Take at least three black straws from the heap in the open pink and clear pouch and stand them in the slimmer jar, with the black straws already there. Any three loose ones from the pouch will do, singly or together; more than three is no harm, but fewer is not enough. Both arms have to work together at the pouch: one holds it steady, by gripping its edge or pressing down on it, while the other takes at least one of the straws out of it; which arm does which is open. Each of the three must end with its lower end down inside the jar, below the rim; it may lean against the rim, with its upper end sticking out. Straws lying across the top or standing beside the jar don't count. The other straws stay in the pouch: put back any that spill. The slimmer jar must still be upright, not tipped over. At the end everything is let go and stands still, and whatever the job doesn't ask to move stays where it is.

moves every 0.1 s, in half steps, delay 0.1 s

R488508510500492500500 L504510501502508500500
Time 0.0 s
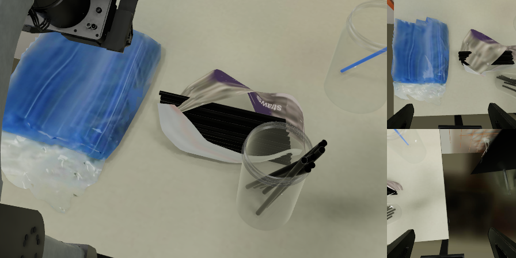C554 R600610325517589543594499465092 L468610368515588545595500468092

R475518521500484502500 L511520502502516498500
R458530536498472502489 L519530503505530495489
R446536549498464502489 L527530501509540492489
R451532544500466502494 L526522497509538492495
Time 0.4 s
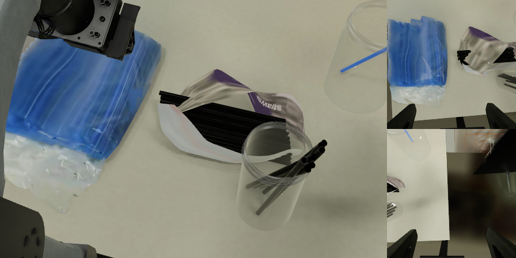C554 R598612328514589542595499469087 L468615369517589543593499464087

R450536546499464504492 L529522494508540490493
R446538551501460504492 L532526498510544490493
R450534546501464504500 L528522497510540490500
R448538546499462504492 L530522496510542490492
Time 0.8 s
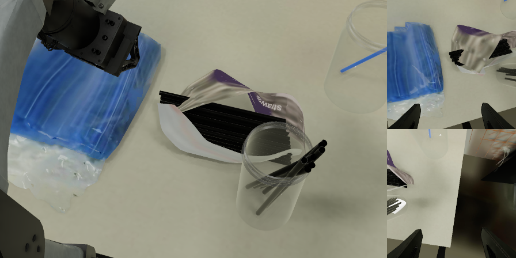C554 R590618336506590544599500487074 L471621369527587540585497448076

R444538551499460504492 L532524498512544490492
R450534546499464504500 L530520498512540490500
R447538544499462506492 L530522498512542490493
R444536549501460506492 L533524500512546488493
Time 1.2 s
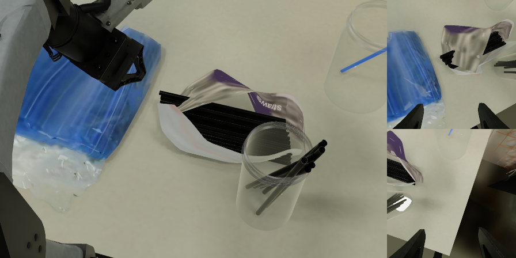C554 R583624343497591542600501505067 L475628369537586536574496433068

R447532542501462506500 L528522499510540490500
R443538541499460506492 L531528502508542488492
R439538546501458506492 L531532504510544488492
R443534541501462506500 L529530505508540488500
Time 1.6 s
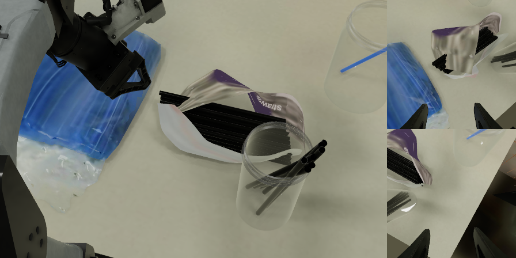C554 R576630351488591541598503522055 L478632369546583531560496420058

R438536540499462506492 L529530503508542488493
R435534543501458506492 L531530504510544488493
R440528540503462506500 L529528503510540488500
R437522544505462505492 L531530502510540488500
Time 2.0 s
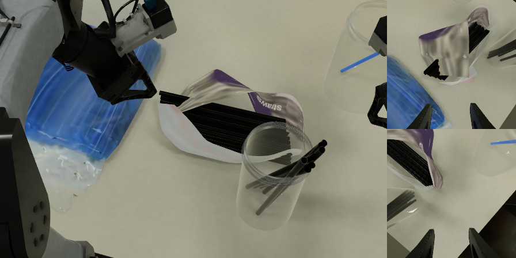C554 R566639357478592533591506542044 L482640370555581521541496409048

R434516547507460507492 L533530504512544486500
R437512546507462507500 L531528502510540486500
R435516545507460507500 L531530502510542486500
R430516548509458506500 L533530502512544486500
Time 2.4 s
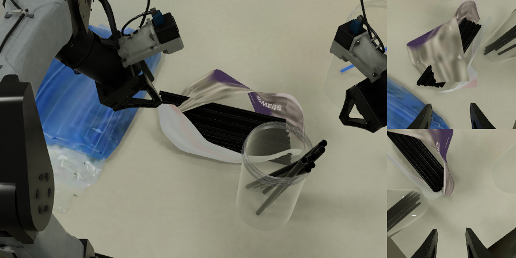C554 R558645362472592527583509555037 L484646370560579513527496404048

R435512543509462506500 L533526502512540486500
R432518539510460508500 L535528502512542486500
R428520542512458508500 L535530502513546483500
R436514538512462508500 L531526502512540486500
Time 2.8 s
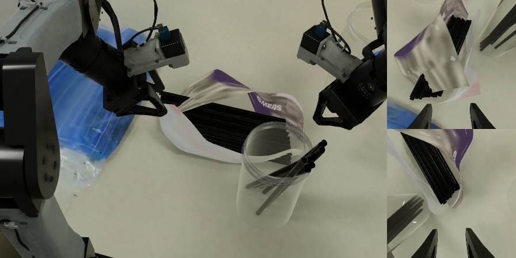C554 R548652367466592520570511570037 L487653370564577502506498400048

R435520534511460506500 L531524502514542485500
R441518533511460506500 L531518504515542485500
R445516531513462506500 L530516507514538485500
R450518526513464506500 L525506512514530485500
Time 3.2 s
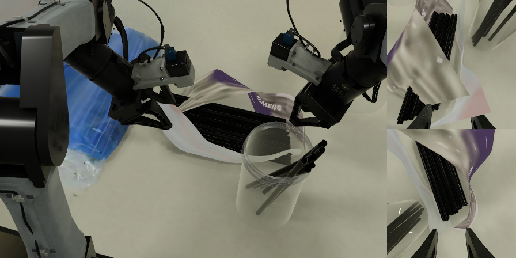C554 R539658370462591515556510582037 L490661369566575490486499401048

R458514524515468505500 L523496512514524485500
R462510523513470506500 L521492514512518486500
R467508520513474504500 L521490512510516488500
R469504520511478506500 L519490513510512488500
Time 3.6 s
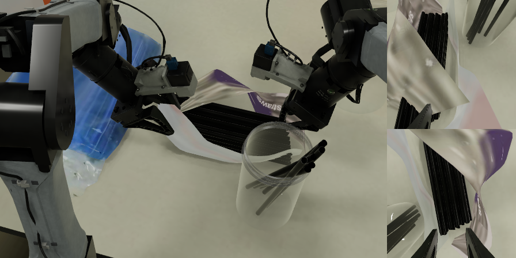C554 R535662372460591512545508589037 L491664369566573485476501403048

R475498517511482506500 L517488513508510488500
R477498517509484506500 L517486513506506491500
R477500517511484504500 L515484514506504491500
R475504517511482504500 L515482514506504491500
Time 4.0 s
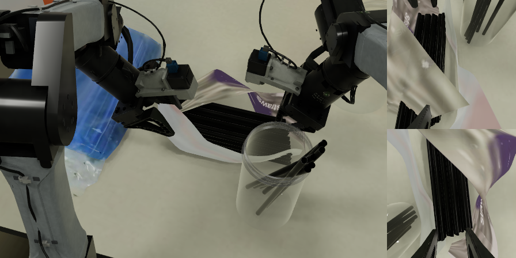C554 R533665372459591511538506592037 L491665369566573483472503404048

R474504515511482504500 L515482514506504491500
R478502512509486504500 L515482514506502491500
R481498510507490505500 L512486508502502491500
R483496507505492505500 L509492504
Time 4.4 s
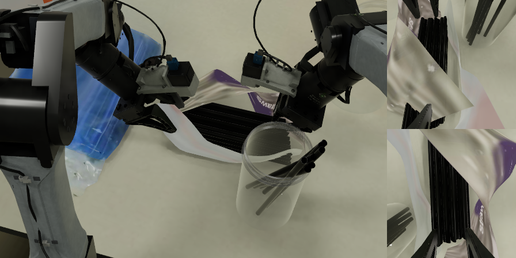C554 R532666373459590512533503594037 L492663370568572484471506404048

R485496507503494506500 L505496503
R485496507503494506500
R485498507503494506500
R485496507503496506500
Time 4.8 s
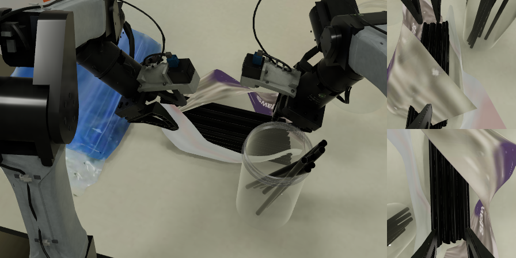C554 R531666373459590511531502595036 L493662370569570484471507405048

R489494508
R493492507
R497494505
hold
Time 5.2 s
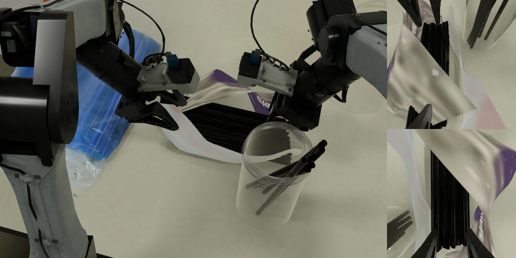C554 R530666374457589512530502595036 L493662370569570484471507405048

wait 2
R500502502 L502512498
R500504502 L505524495
R500508502 L506544489
R500510500 L506560479
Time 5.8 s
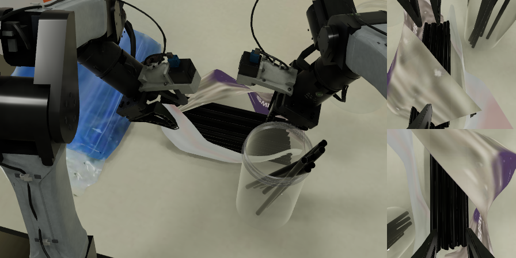C554 R530666375456589512530501595036 L494663371569570485470509405048

R500510498 L503550475490496502500
R499512496 L502538477490496502500
R499516494 L499530482492496501500
R499518494 L499524482492496501500
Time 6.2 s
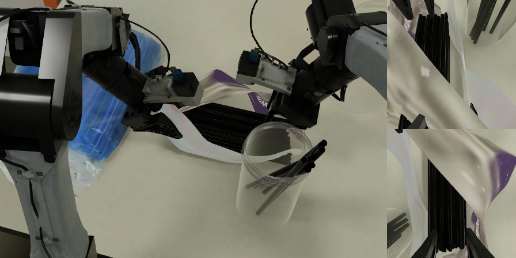C554 R529666375456589513530500595036 L495669371569570485470510405048

R500522492496500499500 L499520482490496502500
R500524490494500499500 L499516484492498501495
R502526489493500497500 L497516484492498501495
R500528488493500497500 L497514484494498501494
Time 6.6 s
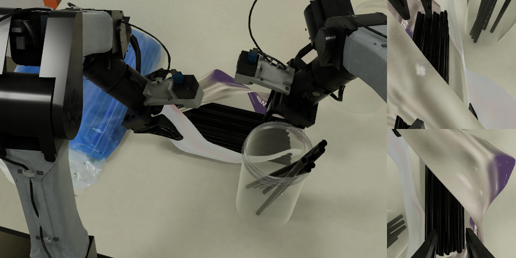C554 R529667376456589514529499596036 L495670370569570485470509405045

R500526490494498499500 L497512484494498501494
R500528488494500499500 L498510488496498501494
R502532487494500499500 L499504494498498500494
R500532488494500499500 L499502496498498500494
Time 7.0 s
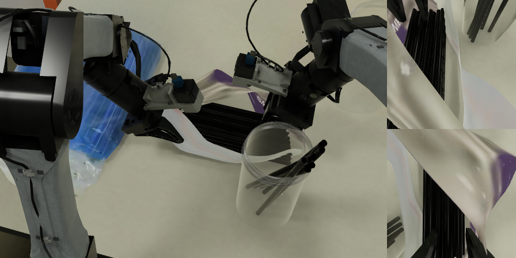C554 R528668377456588514529499596036 L495672369569570484471507405036

R501538482491500498500 L500500498500500500494
R498542480489500498500 L500498500500500500494
R502540477489500498500 L500498500500500500494
R504542477489502496500 L500498500500500500494
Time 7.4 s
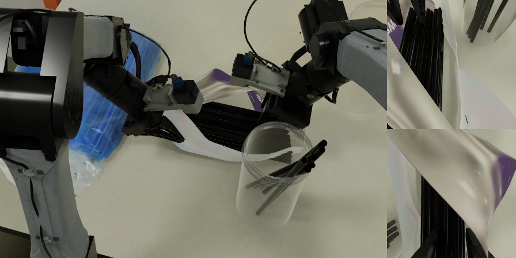C554 R527669378455588515528498596036 L495672368569570483471506404028

R506542479489502496500 L500498500500500500494
R508540478489502496500 L498498500500500502494
R510538478489502496500 L498498500500500502494
R510538478489502494500 L498500502502500502494
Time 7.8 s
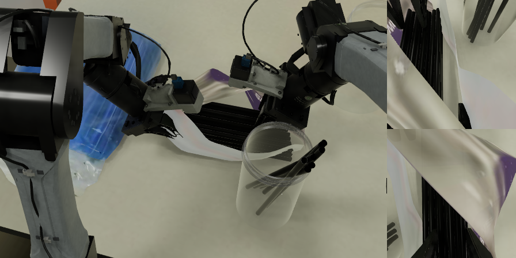C554 R526670378454588515528498596036 L495672368569570484471506404018

R512538477489502494500 L498500502502500502494
R512538477489504494500 L498500500500500502494
R512536479489504494500 L498500500500500502495
R512534477489502494500 L498500500502500502495
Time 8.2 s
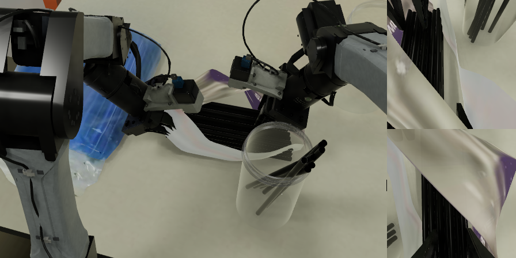C554 R526671378454587516528497596036 L495672368570570484471506404015

R512534477489502494500 L498500500502500502507
R512534477487502494500
R512532477487502494500
R512532477487504494500
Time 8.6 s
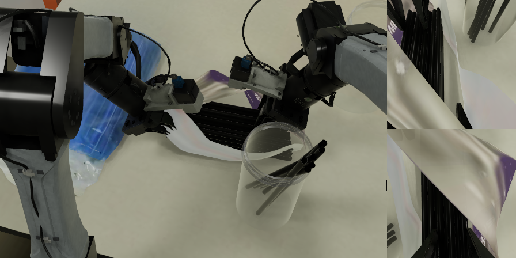C554 R526671378454587516528497596036 L495672369570570484472506404015

R510532480489504494500
R512532477487502494500
R512532477487502494500
R512532479489502494500
R512532479489502494500
R510532480489502494500
R512532479489502494500
R512532479489502494500
R512526479489502494480
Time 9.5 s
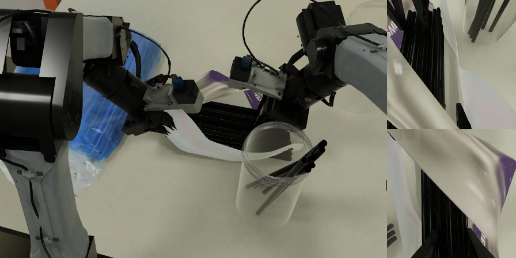C554 R526671378454587516527497596036 L495672369569570485472507404015

R512520479489502494480
R510520476487502494487
R507520474487502494500 L502498502
R507520470489502494494 L504498501
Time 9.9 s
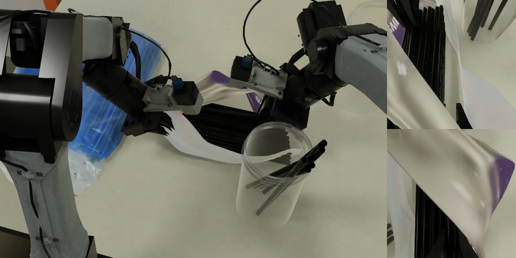C554 R526671379454587517528496596015 L494672368568572485471507404015

R504520469489502494495 L505496503
R504520465487502494495 L505496503
R503520461487502494500 L505496503
R503520461487502494500 L505496503
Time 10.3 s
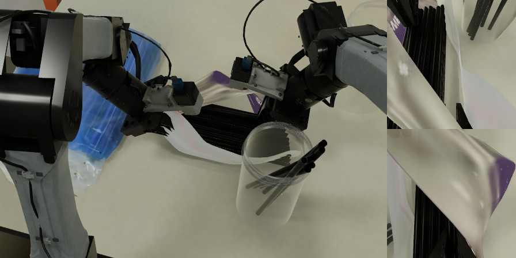C554 R527671378454587517528496596012 L494673368568572484471507405015

R501522459487502494505 L505496503
R499522462487502494500 L505498503
R499522460487502494500 L505498503
R499522462487500494490 L503496504
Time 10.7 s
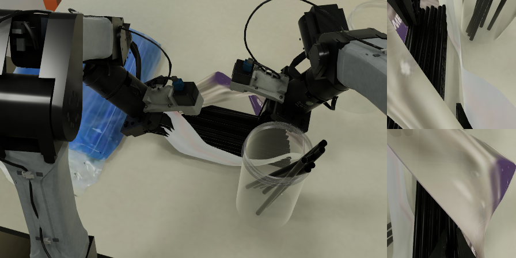C554 R527671377454587518528495596012 L494672368568572484471506405015

R497522462485500495490 L502498502
R497522464485500495490 L503498504
R498520466487500494490 L503498504
R498520468487500496490 L503498504
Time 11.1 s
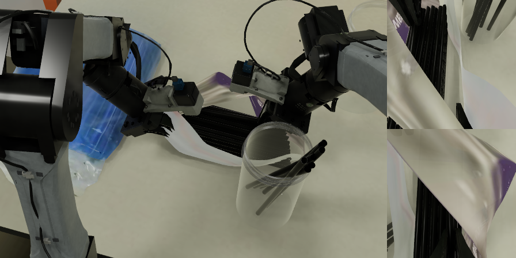C554 R527671377454587518529495596010 L494672368568572484471506405015

R498512468487500494490 L503498504
R498504468487500494491 L503498504
R500488469487500496491 L503498504
R505474475487498496491 L503498504
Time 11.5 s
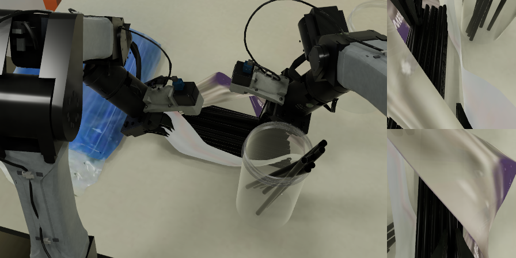C554 R527671376455587517529497596010 L494672368568571484471506405015

R518464486485498497491
R531458504488498500491
R533460526
R534454538507500505500 L494506499
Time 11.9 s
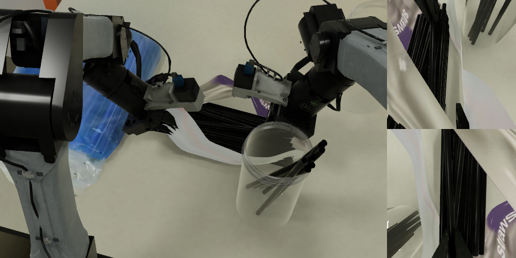C554 R529670370457590502529511595008 L495671368570569484472506404014

R523454534509500504500 L493508497
R511458528511498506500 L493508497
R502464524513498506500 L493508497
R502464520511498506506 L493508497
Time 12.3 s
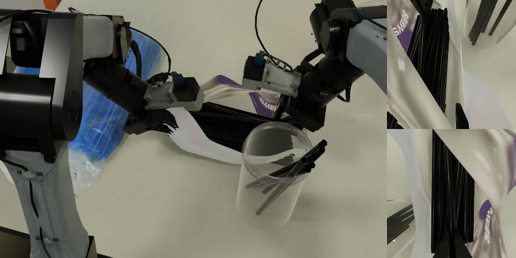C554 R532669372457590502529512595007 L495671369570569484473506404014

R501464518511500504500 L493508497
R502464520511500506500 L495506497
R503468516509500504500 L495506497
R502474510507500505500 L495506497
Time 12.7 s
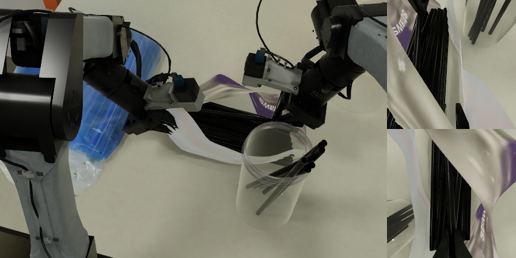C554 R532667374456590503528511595007 L495671369570570484472507404014

R499482506 L495504497
R498486500 L497504496
R498488500
R500488500
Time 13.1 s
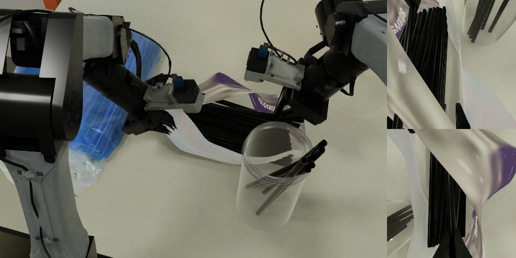C554 R532666375454589504528510596007 L495672369569571484471507405014

R500488500
R500490500
R500490500
R500492500
hold
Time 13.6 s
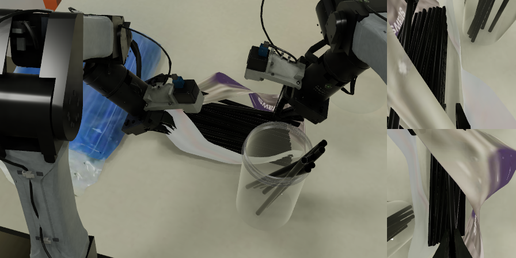C554 R532665375454589505528509596007 L495672369569571484471507405014

hold
hold
hold
hold
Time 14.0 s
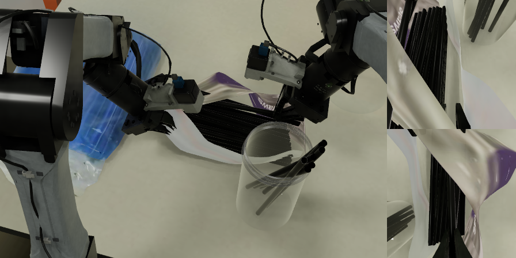C554 R532664375454589505528509596007 L495672369569571484471507405014

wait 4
R514484499503500493500
R531466500506498487500
R555432502516496477500
R576406506526494467500
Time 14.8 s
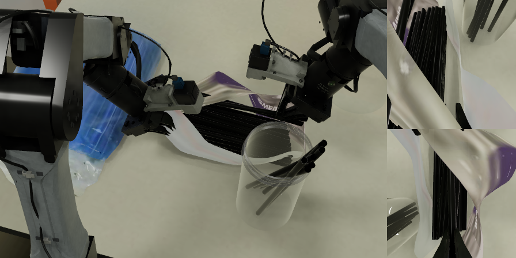C554 R533663374455589504528510596007 L495672368569571484471507405014

R586390500531492460500
R585386496533490457500
R578394483530488456500
R574398474530486454500
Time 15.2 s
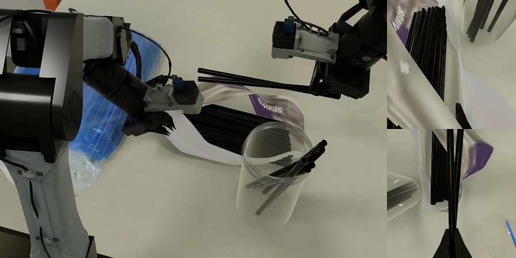C554 R545642372471594517524490597007 L495672368569571484471507404014

R568402459528486454500
R564402451528484454500
R556408439528484454500
R548416432526482452500
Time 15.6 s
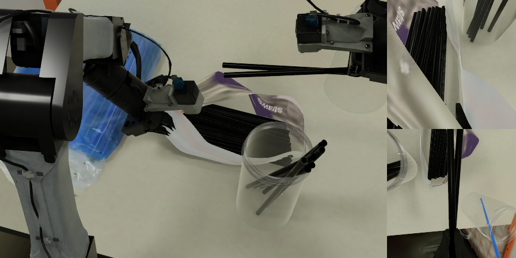C554 R553625365486594530514472595007 L495672368569571484471506404014

R539436424519482452500
R528454423513482451500
R517472430509482450500
R513480437509484448500
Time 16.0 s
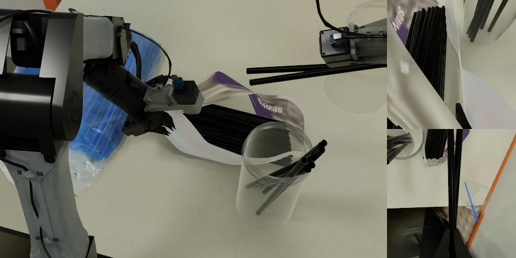C554 R558606351502587548496452587007 L495672368569571484471506404014

R508494454505488452500
R507506472502494457500
R508516486497498464500
R507520495496500468500
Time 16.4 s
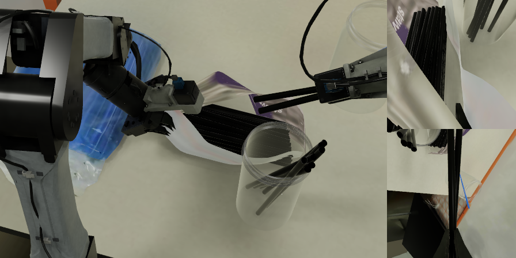C554 R557600342514582556479447582007 L495672368569571484471506404014

R507520495497500472500
R505518493497498474500
R501516494499498474500
R500518498499498474500
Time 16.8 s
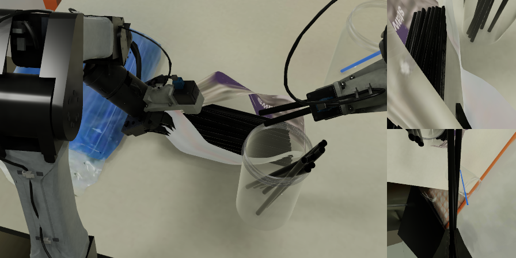C554 R556600339520579558472448581007 L495672368569571484471506404014

R503520504498500478500
R506520509497504484500
R506520511495504487500
R504520509496502489500
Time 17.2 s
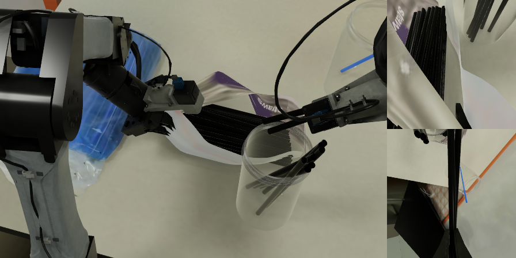C554 R556600338524577559468449580007 L495672368569571484471506404014

R502520510496502491500
R502520510494502491500
R501516508495502493500
R500514508497502494500
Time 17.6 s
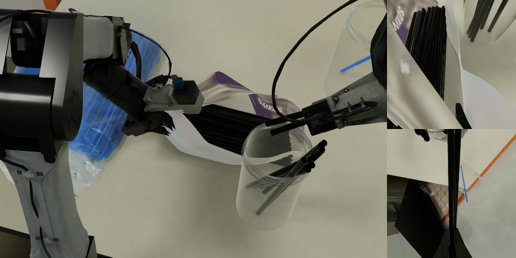C554 R556601338526577559467450580007 L495672368569571484471506404014

R499514506
R499508504
hold
hold
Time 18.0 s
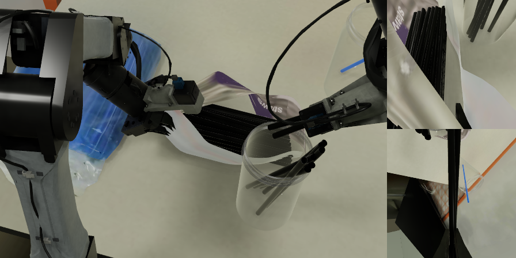C554 R556602339528577557466452581007 L495672368569571484471506404014

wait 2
R496494491501494496500
R494488481502490489500
R481492477504484477500
R473496477504482467500
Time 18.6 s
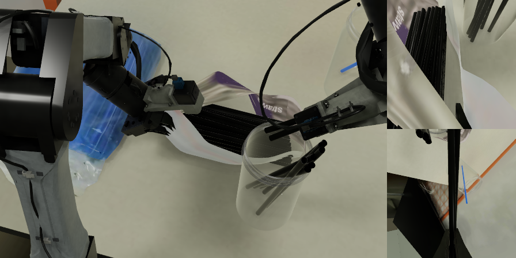C554 R555602339528576558464452580007 L495672368569571484471506404014

R466514490502486459500
R463528509502492455500
R474528515501498463500
R473536521500502465500
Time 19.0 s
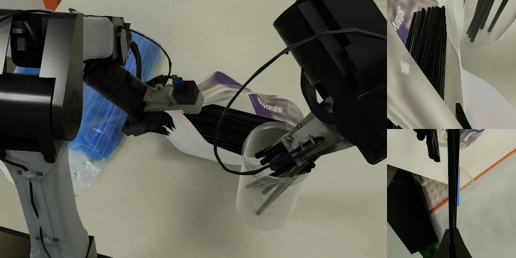C554 R545606337535570562445462574007 L495672368569571484471506404014

R470538522500502465500
R468540522500500467500
R469550520496500468500
R470552516496500468500
